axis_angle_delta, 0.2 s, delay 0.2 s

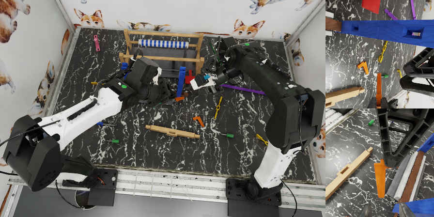R 318 -47 169, -27 77 -58, 84 48 24, 30. L 296 18 168, 28 -70 -66, 17 -64 75, 6. Camera -33 35 801, 40 3 -92, 8 -100 1

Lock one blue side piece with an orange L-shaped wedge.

right position: 0.3 -1.3 0.8; rotation: -0.68 -0.05 0.74 0.5; gripper: 3.1
left position: 0.1 -0.1 0.3; rotation: -0.66 -0.74 -0.13 0.8; gripper: 0.0
